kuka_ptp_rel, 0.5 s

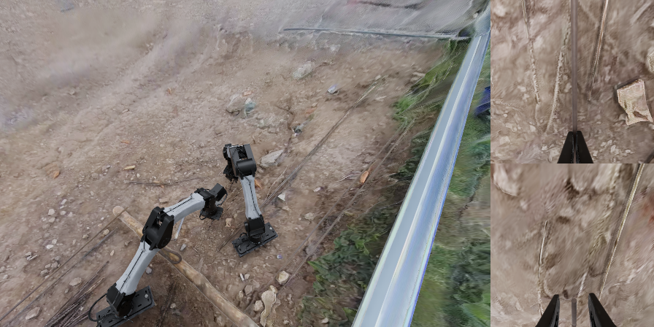R joints -12 126 84 -48 0 37, 385 -385 38, -1 0 -100, -76 -65 1, 30. L joints -67 147 123 -57 -3 -17, 216 -182 49, 12 -12 -99, -77 -64 -1, 5. Camera -418 -11 1188, 58 -32 -75, -49 -87 0

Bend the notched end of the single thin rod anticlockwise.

R: PTP_REL {A1 -0.01, A2 0.07, A3 0.04, A4 -0.02, A5 -0.01, A6 0.33}
R: GRIP(0.0)
L: PTP_REL {A1 0.07, A2 0.32, A3 0.28, A4 -0.06, A5 0.15, A6 0.03}
L: GRIP(0.0)
